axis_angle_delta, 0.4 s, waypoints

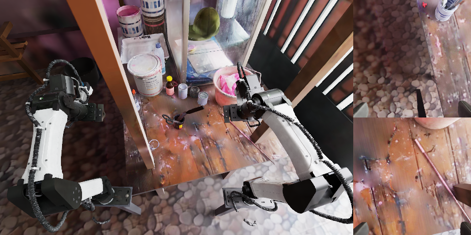R 281 -250 225, 41 -1 -91, 4 -100 3, 93. L 275 358 241, 47 2 -88, 1 -100 -2, 93. Camera -129 -5 826, 56 1 -83, 1 -100 -1

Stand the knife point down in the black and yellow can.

right position: 0.0 -0.5 1.7; rotation: 0.06 -0.92 -0.38 3.3; gripper: 9.4
left gripper: 9.4
